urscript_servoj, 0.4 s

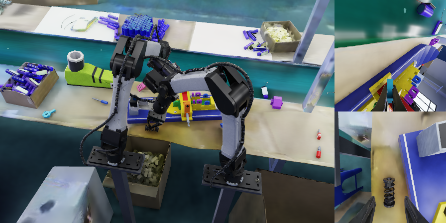R joints 58 100 64 -37 -12 -32, 165 114 54, -2 36 -93, 100 4 -1, 48. L joints -11 122 87 -49 45 -22, 382 23 53, -7 -71 -70, 18 -70 69, 9. Camera -579 -89 970, 66 12 -74, 19 -98 0
servoj([1.0190, 1.7475, 1.1239, -0.6461, -0.2104, -0.5608]) # right
rq_move(125) # right
servoj([-0.1952, 2.1319, 1.5126, -0.8569, 0.7897, -0.3816]) # left
rq_move(231) # left

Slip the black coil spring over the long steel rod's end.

servoj([1.0244, 1.7470, 1.1052, -0.6104, -0.2124, -0.5571]) # right
rq_move(123) # right
servoj([-0.1986, 2.1313, 1.5162, -0.8688, 0.7901, -0.3792]) # left
rq_move(255) # left
